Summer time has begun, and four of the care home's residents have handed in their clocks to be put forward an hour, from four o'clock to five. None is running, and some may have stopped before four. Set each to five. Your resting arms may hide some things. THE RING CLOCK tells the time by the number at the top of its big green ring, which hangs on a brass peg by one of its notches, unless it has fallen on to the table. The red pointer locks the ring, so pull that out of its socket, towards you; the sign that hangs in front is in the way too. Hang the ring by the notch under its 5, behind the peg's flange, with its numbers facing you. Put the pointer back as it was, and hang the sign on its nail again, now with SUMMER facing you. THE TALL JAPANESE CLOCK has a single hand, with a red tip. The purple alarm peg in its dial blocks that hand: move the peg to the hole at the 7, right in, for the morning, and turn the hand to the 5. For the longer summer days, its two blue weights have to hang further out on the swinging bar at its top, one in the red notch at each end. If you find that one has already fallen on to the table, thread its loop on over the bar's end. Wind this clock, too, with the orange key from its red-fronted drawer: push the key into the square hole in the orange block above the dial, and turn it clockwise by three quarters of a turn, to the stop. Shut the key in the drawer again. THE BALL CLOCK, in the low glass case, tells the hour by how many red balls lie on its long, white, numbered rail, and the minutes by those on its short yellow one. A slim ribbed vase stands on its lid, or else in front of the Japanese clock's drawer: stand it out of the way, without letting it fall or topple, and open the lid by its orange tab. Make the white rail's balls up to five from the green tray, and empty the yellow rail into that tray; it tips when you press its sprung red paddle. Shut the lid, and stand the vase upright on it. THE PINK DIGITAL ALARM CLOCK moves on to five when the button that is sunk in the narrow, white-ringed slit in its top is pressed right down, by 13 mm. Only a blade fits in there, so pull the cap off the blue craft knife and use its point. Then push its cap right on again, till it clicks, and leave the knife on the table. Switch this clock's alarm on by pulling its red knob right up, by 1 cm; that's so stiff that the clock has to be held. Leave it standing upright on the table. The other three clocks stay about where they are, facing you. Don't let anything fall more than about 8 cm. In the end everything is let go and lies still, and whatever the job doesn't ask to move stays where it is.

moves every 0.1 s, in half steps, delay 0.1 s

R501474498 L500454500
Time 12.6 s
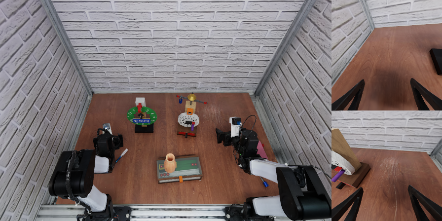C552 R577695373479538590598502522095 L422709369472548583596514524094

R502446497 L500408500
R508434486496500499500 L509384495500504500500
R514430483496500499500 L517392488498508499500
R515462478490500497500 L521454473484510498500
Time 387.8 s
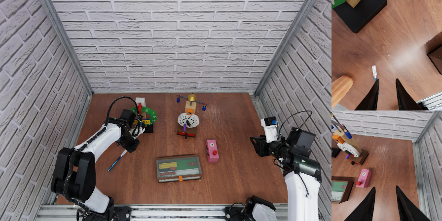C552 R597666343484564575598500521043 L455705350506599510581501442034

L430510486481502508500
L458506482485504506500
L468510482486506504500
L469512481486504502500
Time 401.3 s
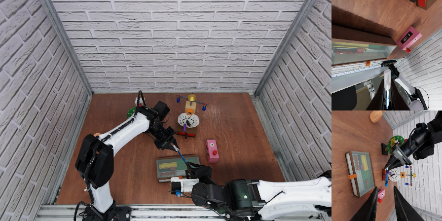C552 R521667310456550575504418557033 L513684336563573474572458555012

hold
hold
R492510519502500501500
R484522536506500502500
R478532551
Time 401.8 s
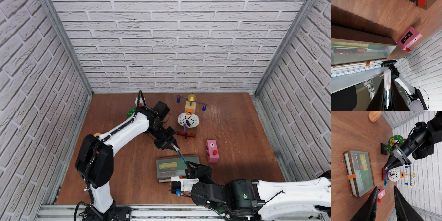C552 R522669314459549577505417556033 L513684337563573474572458555012

R470530545500494503500
R465514531499490507500
R464506523498488509500
R466506517498488509500
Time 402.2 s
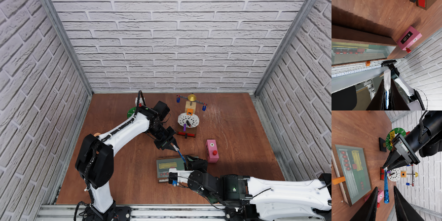C552 R520674321461548578505416554033 L513684337563573474572458555012

R471508518498490506500
R474510513498490506500
R478506508496490505500
R479506507496492505500
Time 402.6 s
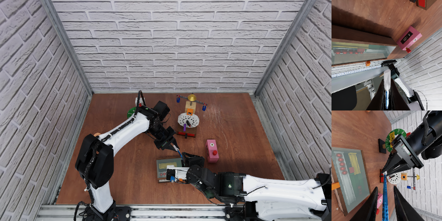C552 R518676325459548578505416554033 L513684336563573474572458555012

R479506507496492505500
R481508508498492503500
R481506508498492503500
R485504503498492503500
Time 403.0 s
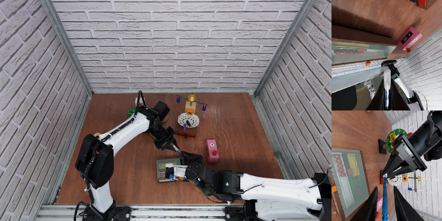C552 R517677327459548578505416555033 L513684336563573474572459556012

R486502499498492506500
R488500496498494506500
R488500496498494503500
R490498497498494503500
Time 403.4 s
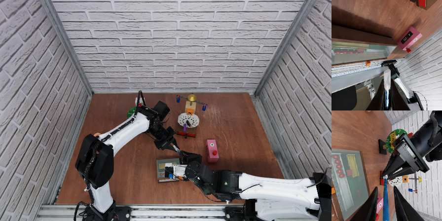C552 R517678327459548577505416555033 L513684336563573474572459556012

R490498497498494503500
R491496495498496503500
R492498497
R496498499
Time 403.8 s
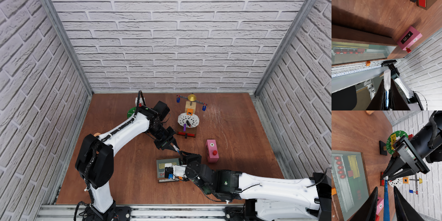C552 R516678327457548576504417556033 L513684336563573474572459556012

R496496499
R498496499
R497496500
R499496502
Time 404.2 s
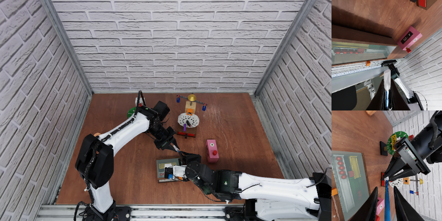C552 R516678326456549576504417556033 L513684336563573474572459556012

R499496502
R500494500
R500494500
R500494500
R500496500
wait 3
R500498500500500500468
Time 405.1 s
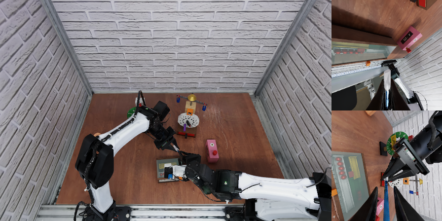C552 R516678326456549576505417556033 L513684336563573474572459556012

R502500501500500500468
R502500501500500500487
R500500500500500500495
R500500500500500500495
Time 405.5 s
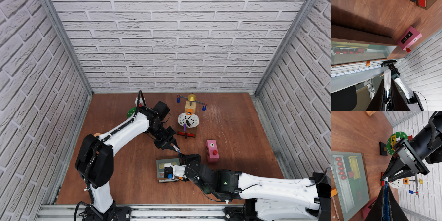C552 R515677326456549576505417556007 L513684336563573474572459555012

R500500500500500500495
R501494493
R500488487497500500495
R501484483
R503480480496502499495
R503476474494502501495
R502470471494502501495 L499502507
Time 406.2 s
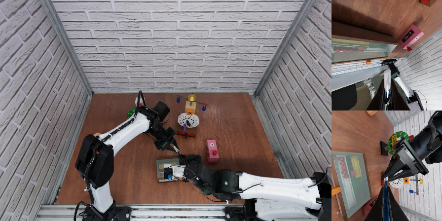C552 R516676324458551575504419558007 L514684335563573471572459556012

R503466467493502502495 L500504510
R503466467492504501495 L502502507
R502466468492504504495 L502500504
R502468468492504504495
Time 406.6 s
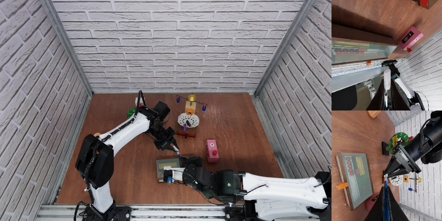C552 R515671319457554572504421561007 L514684336562574474572458555012

R514478470496504499495
R524486470497504495495 L498500496
R526494480501506493495 L498500496
R522498492502506494495 L498500496
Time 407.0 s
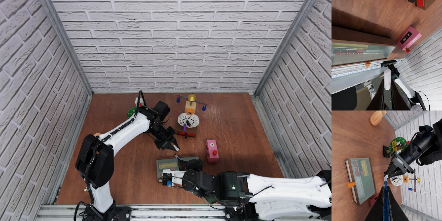C552 R515667314456556570505423564007 L514684337563574474572458555012

R517500501502506494495 L499500494
R515500504502504497495 L499500494
R510498503 L498500496
R510498503 L498500496
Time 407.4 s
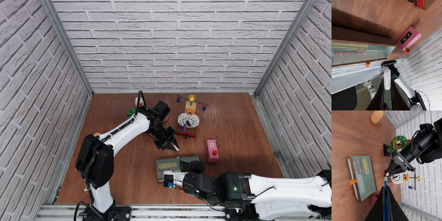C552 R516667314457556571505423564007 L514684337563574474572458555012

R509500502 L498500496
R506502502 L498500496
R503504500
R501504498
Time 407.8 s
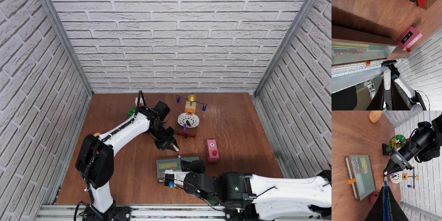C552 R517666314458555572506422563007 L514684336562574474572459555012

R501504498
R501504498
R500504500
R500504500
R500504500
R500504500
R500504500
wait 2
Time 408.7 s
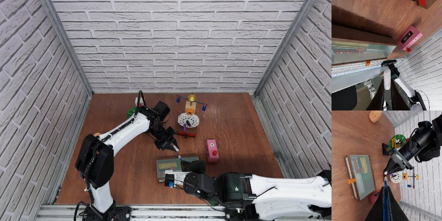C552 R517667314458555572505422563007 L514684336563573473572458555012

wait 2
R506492487498502499495
R513484474497504500495
R521484483495512503495
R526484503491522508495
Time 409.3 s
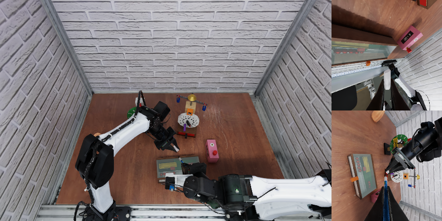C552 R518667310459557571504423564007 L514684336562573473572459555012

R536492528484534513495
R542498541479542517495
R546504549475548519495
R542506543474548520495
